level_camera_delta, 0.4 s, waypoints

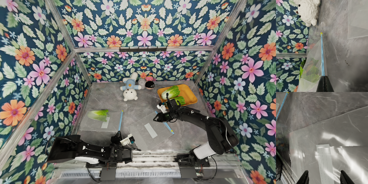R 133 804 387, -67 73 10, 73 63 28, 43. L -148 810 291, -3 30 95, 21 93 -29, 2. Camera 890, -1 77 64, 100 1 0

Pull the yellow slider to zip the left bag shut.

R500500500500500500540 L500502499499500500546
